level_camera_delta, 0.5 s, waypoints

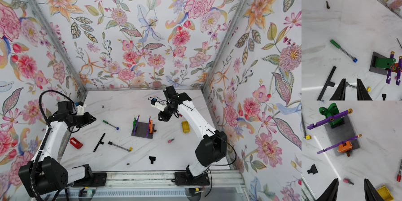R 69 689 435, -35 92 17, 52 4 86, 43. L -369 707 422, 35 78 51, 87 -47 12, 19. Camera 901, 0 77 64, 100 0 0

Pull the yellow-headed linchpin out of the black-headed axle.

R449505487505455482501 L498504496506513497501
